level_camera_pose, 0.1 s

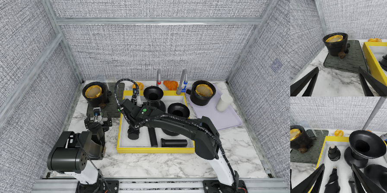R -46 680 510, -2 52 85, 100 -2 4, 65. L -269 749 483, -24 18 95, 97 12 22, 93. Camera 862, 0 77 64, 100 0 0
R489670378498552585600498504065 L433687371476518595597512522093

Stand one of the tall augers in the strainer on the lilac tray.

R485673380499551586600498502064
